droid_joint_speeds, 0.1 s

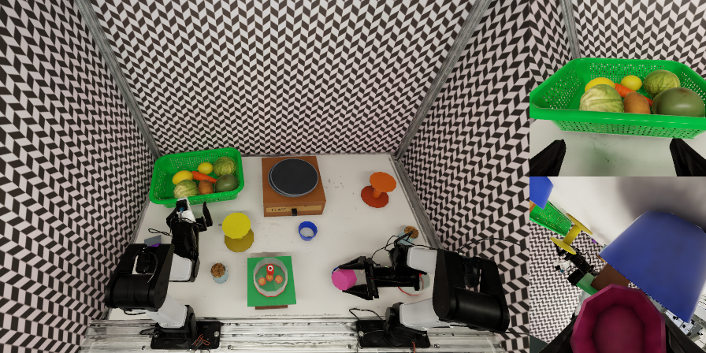R joints -15 83 22 -55 -68 21, 140 -181 80, 9 94 -34, -78 -15 -61, 64. L joints -2 90 13 69 -13 -2, 371 334 128, 97 20 -16, 20 -98 1, 93. Camera -111 55 892, 63 1 -77, 0 -100 -2

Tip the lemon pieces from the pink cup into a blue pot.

[0.04, -0.07, 0.00, 0.06, 0.01, 0.14, 0.76, 0.00, 0.00, 0.00, 0.00, 0.00, 0.00, 0.00]
